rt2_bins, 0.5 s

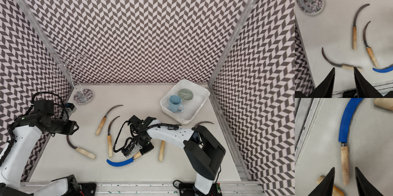R 185 -15 59, -15 20 -97, 83 55 -2, 45. L 269 342 173, 40 -8 -91, -20 -98 0, 45. Camera -42 -57 798, 63 1 -78, 0 -100 -1

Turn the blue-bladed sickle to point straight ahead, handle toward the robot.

0 125 132 109 128 128 128 132 128 128 128 128 128 128 133
